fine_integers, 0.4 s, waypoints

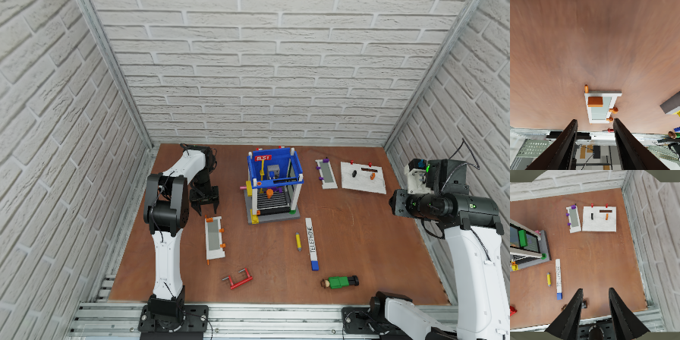R 248 -339 291, 55 -7 -83, -14 -99 -1, 34. L 342 243 61, -34 -6 -94, 18 -98 0, 47. Camera -121 68 897, 62 0 -78, 1 -100 1
24817,-33911,29127,29677,-2094,9024,3449,34242,24299,6148,30551,2715,-5459,4714

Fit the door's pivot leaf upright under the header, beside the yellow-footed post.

24817,-33911,29127,29677,-2094,9024,3500,33226,24167,2251,30561,2692,-5331,4736
